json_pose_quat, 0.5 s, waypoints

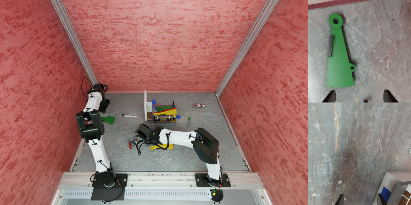R 256 101 69, 47 24 -85, 78 35 52, 41. L 457 426 110, 21 15 -97, 96 -22 17, 57. Camera -126 56 892, 64 -1 -77, 0 -100 1
{"right": {"position": [0.256, 0.101, 0.069], "rotation": [0.135, 0.521, 0.809, 0.237], "gripper": 0.041}, "left": {"position": [0.457, 0.426, 0.110], "rotation": [0.007, 0.769, 0.626, 0.130], "gripper": 0.057}}

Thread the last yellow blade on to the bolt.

{"right": {"position": [0.215, 0.072, 0.064], "rotation": [0.059, 0.584, 0.803, 0.102], "gripper": 0.046}, "left": {"position": [0.437, 0.453, 0.087], "rotation": [-0.063, 0.769, 0.631, 0.081], "gripper": 0.061}}
